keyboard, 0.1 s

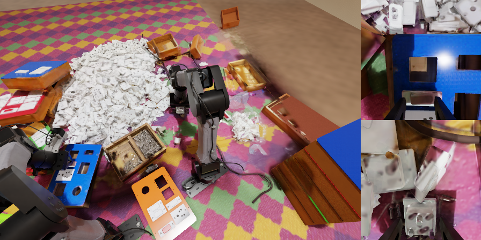R 3 687 559, 0 98 20, 100 0 0, 51. L -449 631 239, -2 95 31, 100 3 -1, 39. Camera 707, 0 82 57, 100 0 0

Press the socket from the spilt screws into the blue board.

L> d1 f3 s1 x1
